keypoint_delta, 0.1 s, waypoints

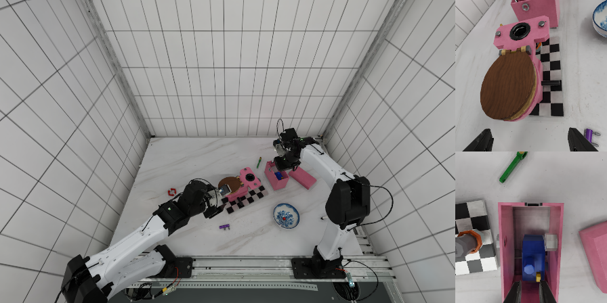R 257 740 520, -9 96 26, 95 0 30, 18. L -37 703 344, 57 62 55, 48 29 -83, 69. Camera 882, 0 76 64, 100 0 0

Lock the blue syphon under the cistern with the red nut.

R500492500504500501495500499 L500500500498499505501501497
